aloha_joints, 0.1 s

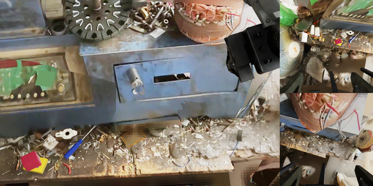R joints -12 77 98 -83 -6 -12, 280 -271 316, 48 0 -88, 3 -100 2, 92. L joints 14 77 93 -78 10 17, 290 271 295, 48 -7 -88, -10 -99 2, 82. Camera -2 -4 712, 57 -13 -81, -30 -95 -6
[0.244, 1.352, 1.617, -1.368, 0.181, 0.299, 0.89, -0.210, 1.347, 1.717, -1.448, -0.101, -0.214, 1.00]

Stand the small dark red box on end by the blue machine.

[0.296, 1.440, 1.463, -1.228, 0.428, 0.692, 0.79, -0.210, 1.347, 1.717, -1.448, -0.101, -0.214, 1.00]
